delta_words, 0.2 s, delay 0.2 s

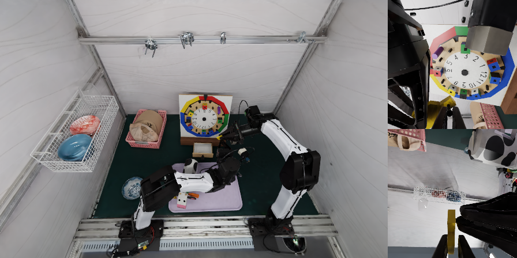R 136 602 456, -96 26 -12, 17 17 -97, 14. L 140 637 445, -3 2 100, 0 100 -2, 5. Camera 881, 0 77 64, 100 0 0

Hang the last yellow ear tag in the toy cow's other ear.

R down 1 away 1 tipaway 0 close 14 L near 1 close 5
